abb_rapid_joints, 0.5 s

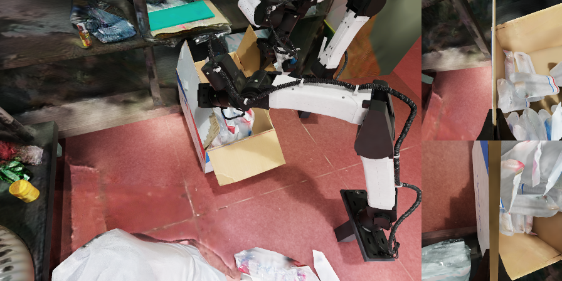R joints 17 84 80 -72 -1 -92, 282 -189 337, 22 9 -97, 91 32 24, 3. L joints -28 123 110 -28 23 40, 488 -54 335, 42 -66 -61, -91 -32 -28, 4. Camera 502 495 858, -5 -58 -81, -100 2 5
T_ROB_R: MoveAbsJ [17.0,83.6,79.7,-72.5,-1.3,-92.4], vmax, fine, tool0;
T_ROB_R: g_MoveTo 3.2;
T_ROB_L: MoveAbsJ [-28.0,123.4,109.9,-28.3,22.8,39.6], vmax, fine, tool0;
T_ROB_L: g_MoveTo 3.9;

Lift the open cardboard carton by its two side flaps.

T_ROB_R: MoveAbsJ [15.3,79.0,69.6,-64.2,-2.7,-94.0], vmax, fine, tool0;
T_ROB_R: g_MoveTo 0.0;
T_ROB_L: MoveAbsJ [-29.4,122.4,105.2,-23.1,20.5,40.2], vmax, fine, tool0;
T_ROB_L: g_MoveTo 0.0;
